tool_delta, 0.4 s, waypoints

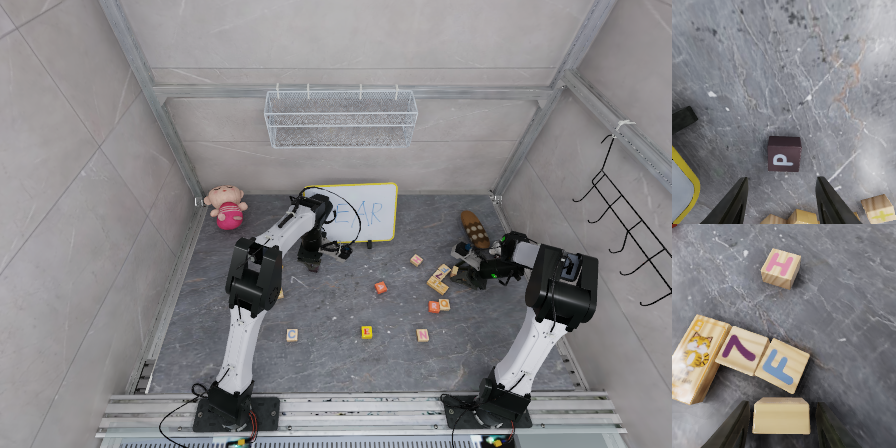R 390 870 509, -63 72 29, 43 1 90, 48. L -64 835 535, 0 100 1, -20 1 -98, 51. Camera 884, 1 77 63, 100 -1 0

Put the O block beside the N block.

R501500500500501500501 L500502506499500501501
